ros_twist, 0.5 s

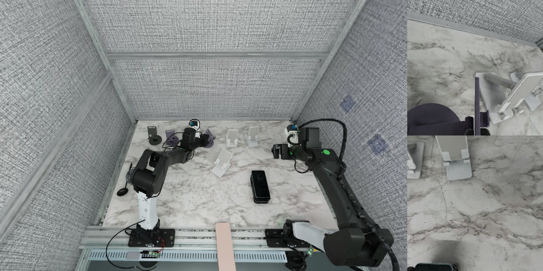R 324 -302 225, 65 2 -76, 3 -100 0, 98. L 493 56 121, 73 -57 -37, -33 -77 54, 4. Camera -127 67 876, 64 1 -77, 0 -100 -1

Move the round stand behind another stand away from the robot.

right_twist: {linear: {x: 0.000, y: 0.000, z: 0.000}, angular: {x: 0.00, y: 0.00, z: 0.00}}
right_gripper: {position: 0.098}
left_twist: {linear: {x: 0.049, y: 0.112, z: -0.006}, angular: {x: 0.01, y: 0.01, z: -0.03}}
left_gripper: {position: 0.000}
